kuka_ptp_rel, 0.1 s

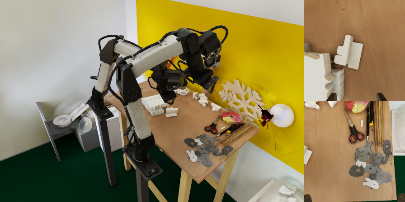R joints -13 78 98 -83 -7 -12, 281 -271 310, 46 2 -89, 2 -100 -1, 94. L joints -58 112 96 -65 -24 -40, 277 -76 134, 42 10 -90, -22 -95 -21, 42. Camera -314 -764 740, 47 68 -56, 82 -57 0

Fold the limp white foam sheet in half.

R: GRIP(94.0)
L: PTP_REL {A1 0.81, A2 -0.23, A3 -0.63, A4 0.78, A5 1.14, A6 4.91}
L: GRIP(47.3)
